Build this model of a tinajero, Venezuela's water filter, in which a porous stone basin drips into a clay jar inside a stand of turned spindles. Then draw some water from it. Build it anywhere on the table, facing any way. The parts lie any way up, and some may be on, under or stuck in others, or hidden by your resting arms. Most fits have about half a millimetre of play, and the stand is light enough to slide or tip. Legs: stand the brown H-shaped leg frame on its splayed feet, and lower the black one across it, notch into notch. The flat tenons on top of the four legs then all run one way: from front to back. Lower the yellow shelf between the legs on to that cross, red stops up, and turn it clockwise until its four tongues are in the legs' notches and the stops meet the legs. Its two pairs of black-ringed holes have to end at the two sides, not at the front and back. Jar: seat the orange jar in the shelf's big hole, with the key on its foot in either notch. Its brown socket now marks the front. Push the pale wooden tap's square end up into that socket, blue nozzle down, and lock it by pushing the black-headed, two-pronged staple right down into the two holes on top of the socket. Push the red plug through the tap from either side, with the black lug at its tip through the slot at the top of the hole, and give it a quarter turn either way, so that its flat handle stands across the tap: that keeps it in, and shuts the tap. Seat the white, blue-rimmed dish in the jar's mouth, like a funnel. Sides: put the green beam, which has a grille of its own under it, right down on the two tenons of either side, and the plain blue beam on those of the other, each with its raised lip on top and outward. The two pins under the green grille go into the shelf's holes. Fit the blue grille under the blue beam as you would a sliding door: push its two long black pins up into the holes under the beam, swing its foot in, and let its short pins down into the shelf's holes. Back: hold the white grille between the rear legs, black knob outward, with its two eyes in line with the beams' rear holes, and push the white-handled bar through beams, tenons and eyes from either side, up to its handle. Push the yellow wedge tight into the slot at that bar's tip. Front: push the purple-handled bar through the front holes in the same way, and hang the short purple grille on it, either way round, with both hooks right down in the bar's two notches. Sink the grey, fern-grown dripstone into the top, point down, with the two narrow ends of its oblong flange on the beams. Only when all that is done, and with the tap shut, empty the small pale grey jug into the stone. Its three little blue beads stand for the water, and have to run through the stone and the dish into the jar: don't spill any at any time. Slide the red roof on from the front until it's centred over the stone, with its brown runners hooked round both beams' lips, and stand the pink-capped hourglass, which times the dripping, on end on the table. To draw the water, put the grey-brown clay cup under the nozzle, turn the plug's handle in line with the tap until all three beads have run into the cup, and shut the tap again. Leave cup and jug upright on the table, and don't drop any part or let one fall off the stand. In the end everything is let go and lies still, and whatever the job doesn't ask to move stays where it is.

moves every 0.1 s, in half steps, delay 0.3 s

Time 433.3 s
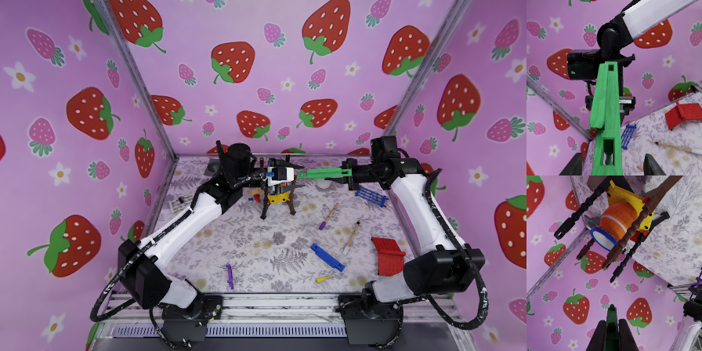C550 R555642374424554535504558419010 L531617353600506507502558418046

L502486504
L502486501
L502486501
L502490501
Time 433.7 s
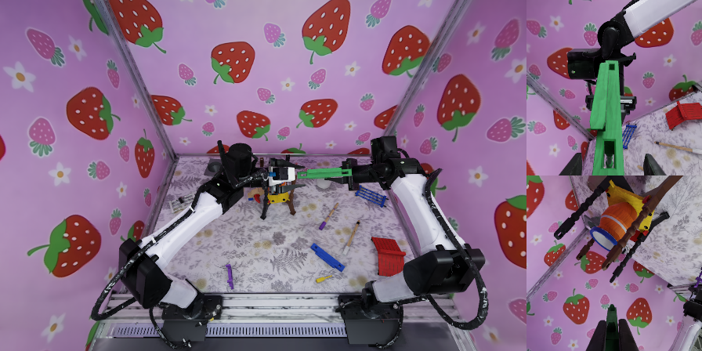C550 R555642374424554535504558419010 L531617353600505508503558418046

L499492502
hold
hold
hold
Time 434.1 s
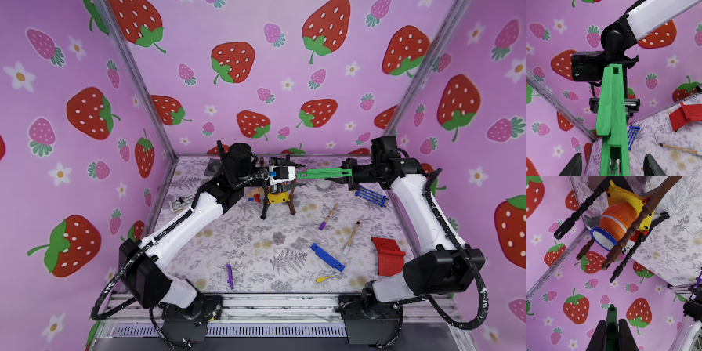C550 R555642374424554535504558419010 L531616354600504509505559419046

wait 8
L500502500499500502460
L501502498499500502460
L500502500499500502474
L500500500500500500483
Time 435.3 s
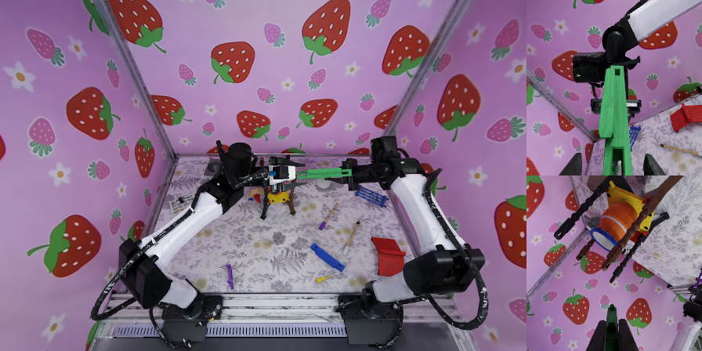C550 R555642374424554535504558419010 L531615354600504509505559419026

L500500500500500500483
L500500500500500500483
hold
hold
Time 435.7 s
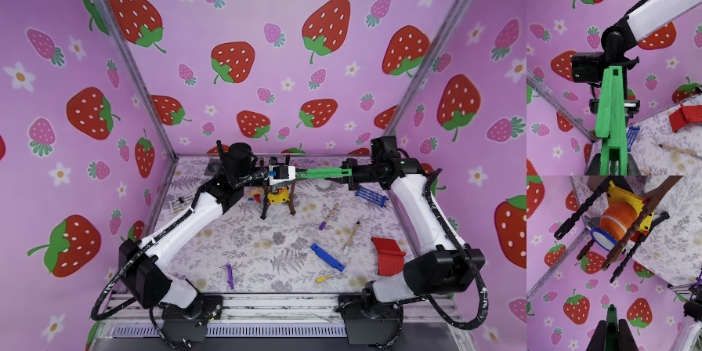C550 R555642374424554535504558419010 L531616353600504508504558419018

hold
hold
hold
hold
R500500500500500500524
R500500500500500500524
R500500500500500500519
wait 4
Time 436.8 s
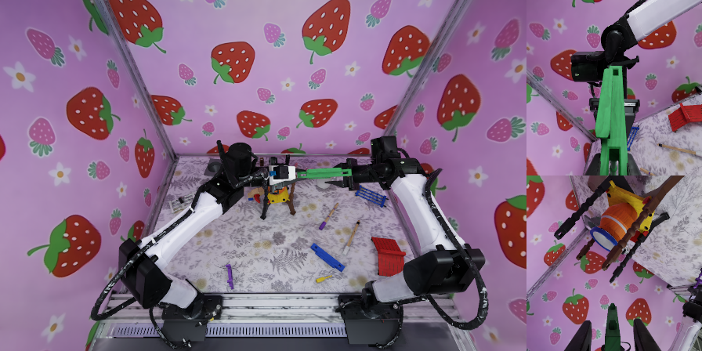C550 R555642374424554535504559419032 L531616353600504508504558419018

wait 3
R512494497
R523486492
R535476486
R541472481
R535478476
R529484474496494502500
R514496478496494502500 L493492517500498500490
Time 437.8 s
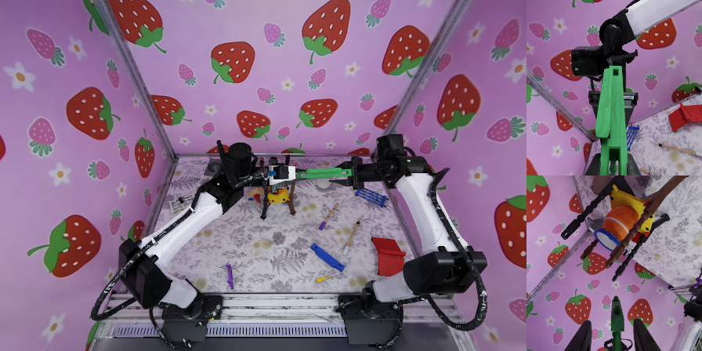C550 R560638373425554538503560420032 L531616353600504508504558419018

R503500485496494502500 L483486533
R498504489498494503500 L475478554500494503490
R498502493 L466480570495490506490
R498502496 L475494551494494508490
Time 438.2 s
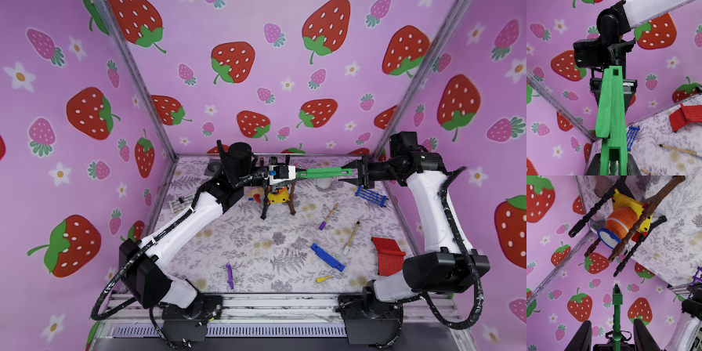C550 R564636371425555537503559419032 L531614355600503509505559420018

R493504502498494506500 L475504551491494508490
R488510506495492506500 L474510555487492511490
R484514511494492508500 L467506572487486511490
R486508509495494506500 L474510553488490509490
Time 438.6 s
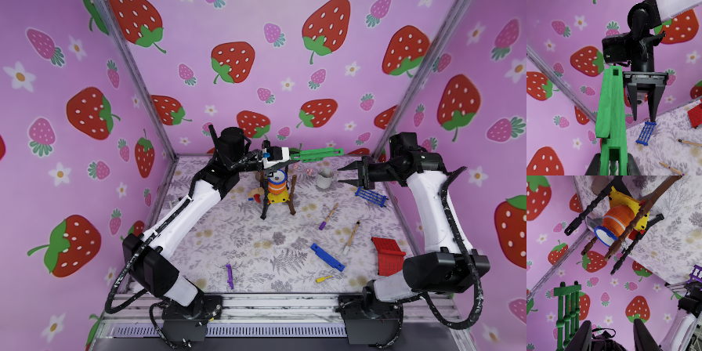C550 R564636370424555536504559419032 L526608365599503516510560421018

R482508511496492509500 L472514551487490511490
R478510516494488511500 L468516556486488509490
R472516521492486514500 L461514573484482511490
R474514515494488511500 L467520558486486509490
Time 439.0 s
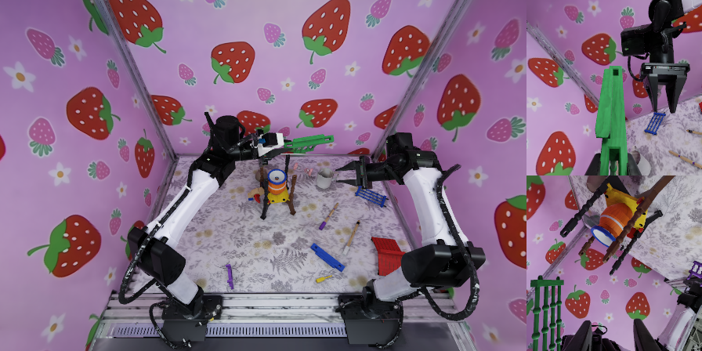C550 R563638372422554532504556417032 L522607375597507522515558420018

R469516515494486515500 L467526558483486510490
R464518518494484518500 L465530561481486509490
R459526529490480520500 L455528574480482510490
R465522524493484517500 L465530558482484507490
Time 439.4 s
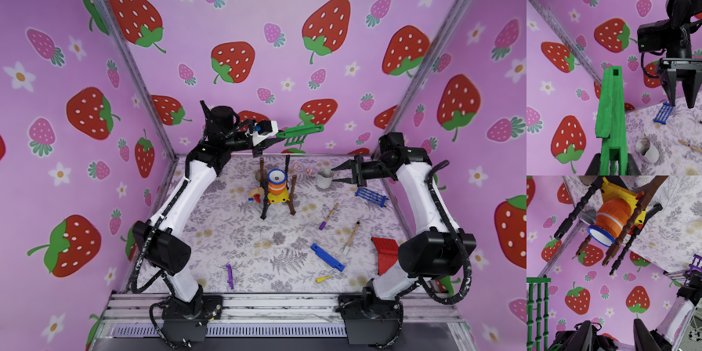C550 R560642375418551526505552415032 L516606386595510530520556419018

R465520521494484518500 L464538556480486507490
R464518516493486520500 L463544557475488507490
R459526522491484523500 L458544571474486505490
R466522520491486518500 L463542557476488505490
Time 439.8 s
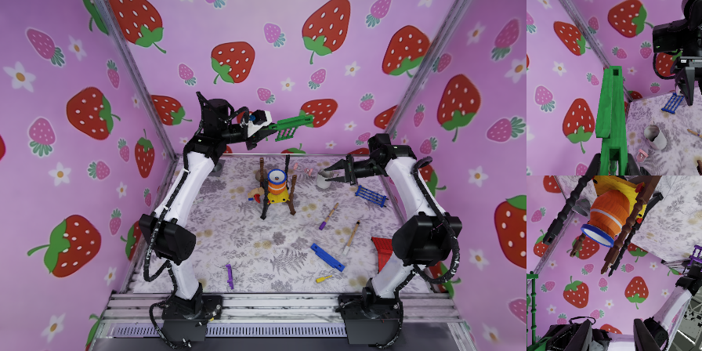C550 R556647379413546517507547412032 L510607396592514538526552418018

R468518516494488518500 L468556551470492503490
R471512513494488518500 L472560549467494501490
R468516513493488520500 L467564558467494498490
R473514510494490515500 L474556543470496497490
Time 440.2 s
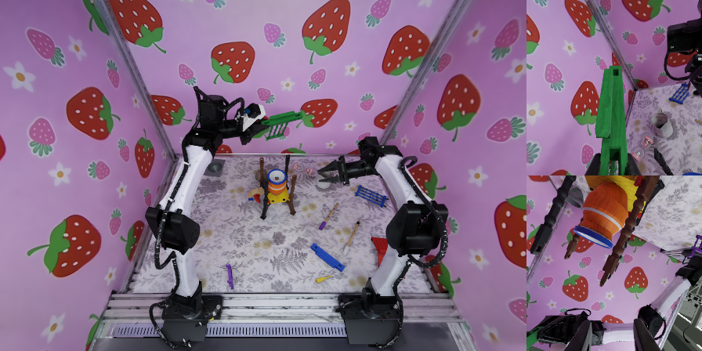C550 R552653383408539509509542410032 L504611406588519543530546417018

R476516505492492514500 L480568535466502495490
R478508503495492514500 L487574528463510493490
R476510505495492514500 L489578532463512490490
R480510503494494511500 L491594526458518489490
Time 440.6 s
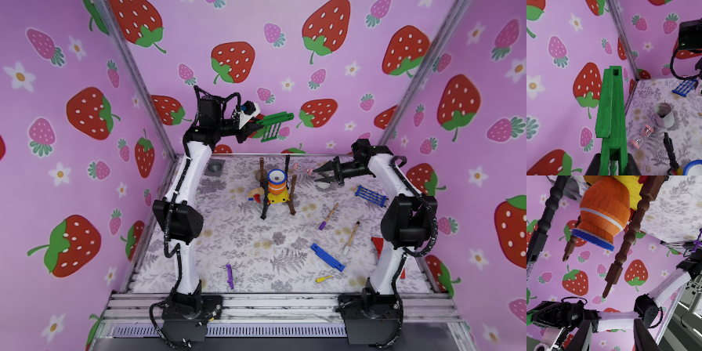C550 R549656385406533504510540409032 L499619416586523545535537414018

R486504499497496508500 L495604514454522488490
R490498497498496506500 L503592500458522489490
R491498496496498505500 L507576483466524490490
R491498496 L507558473473522490490
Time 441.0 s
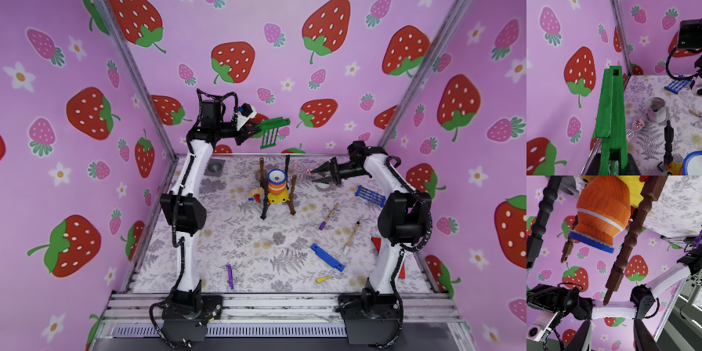C550 R547657386405530502510539408032 L497631422589526537532522408018

R491500496 L505548469477520491490
R491500496 L502550474476518492490
R495502496 L500540480482514494490
R497504498 L502532477486514495490
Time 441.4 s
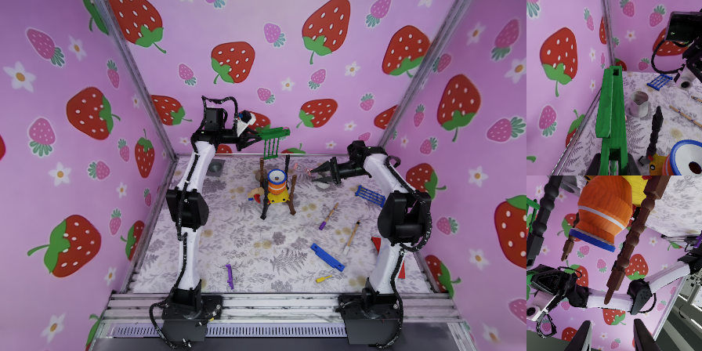C550 R546657386404529502510540409032 L498640421593527527525509404018

R501504498 L503532475488512496490
R501506498 L503536472486512495490
R501506498 L504530471488510496490
R500506500 L505510469494510495490
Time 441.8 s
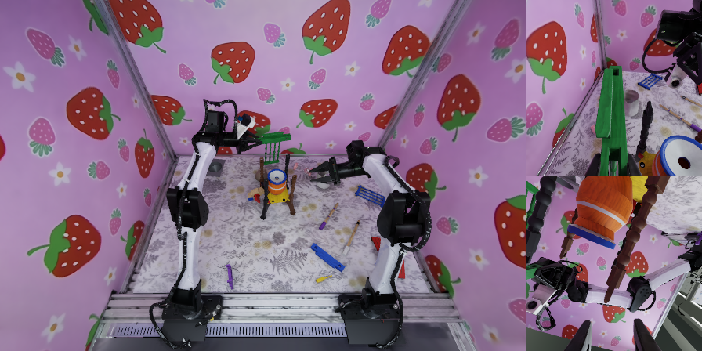C550 R546656386404528501510539409032 L499643420594527522522506403018

L505490466499510494490
L504476468503510492490
L503470470505508494490
L503466470505508494490
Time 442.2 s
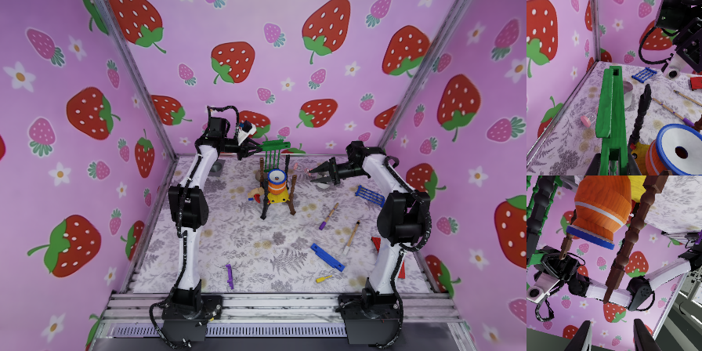C550 R546656386404528501510538408032 L499652419594529519521498402018

L503466472504508495490
L503470472502508494490
L502470474502508494490
L501474476501506496490
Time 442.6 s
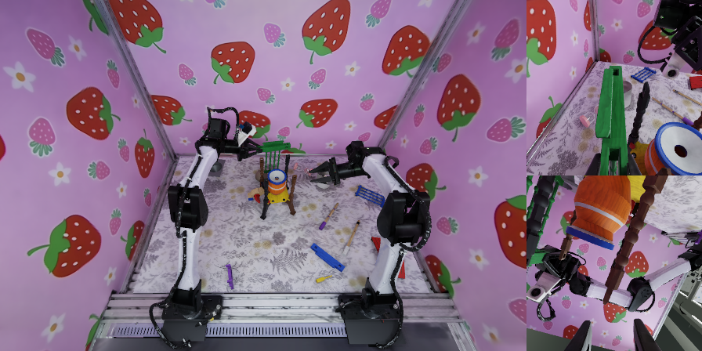C550 R546657386404528501510538408032 L499652418594528519520499402018

L501482481
L501496488
L500510497
L499516502
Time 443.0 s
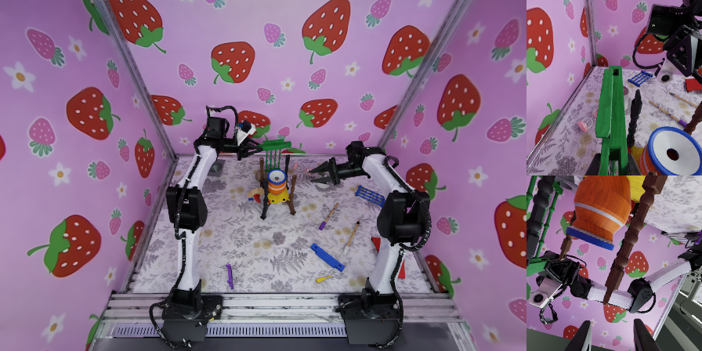C550 R546657386404528501510538408032 L499646416595526517518501402018

L500514503
L500512503
L499510504
L499508504
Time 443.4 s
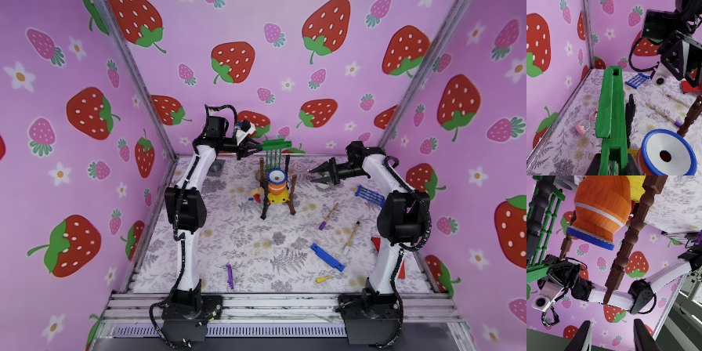C550 R546657386404528501510538408032 L499646415595526516517500401018

L499508504
L501508506
L499508504
L499508504
L501506496
L504506488
L503504482
L501484478507498498490
L501460481514498498490
